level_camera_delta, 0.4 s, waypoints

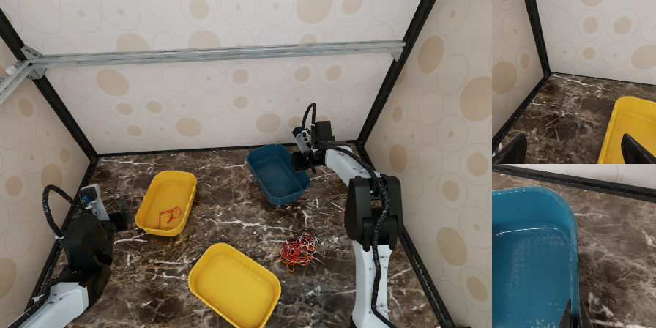R 166 719 628, -38 78 50, 89 17 41, 4. L -393 605 387, -32 21 92, 95 3 32, 83. Camera 808, -1 76 66, 100 1 0

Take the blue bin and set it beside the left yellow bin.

R450421472501499501496 L545476504458508482486
